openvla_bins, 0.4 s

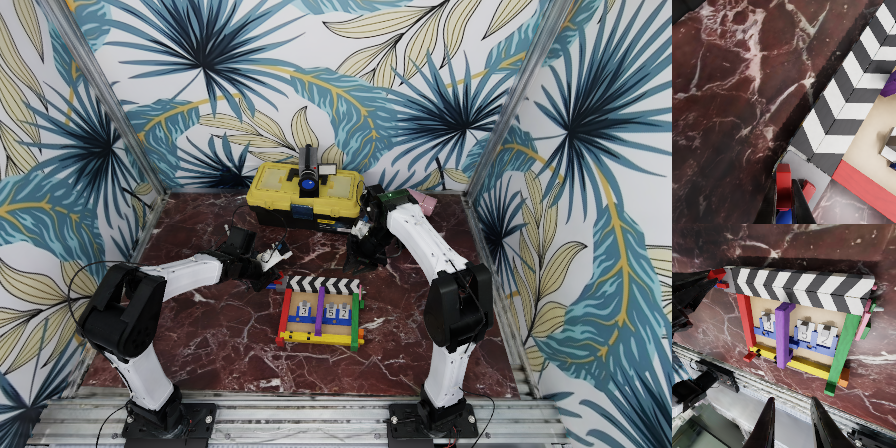R 37 117 828, -47 66 59, 88 32 34, 23. L -175 150 956, 49 26 83, 52 67 -53, 9. Camera 898, 2 -62 -79

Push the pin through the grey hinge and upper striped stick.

128 128 128 128 128 128 65 129 129 127 129 104 96 0
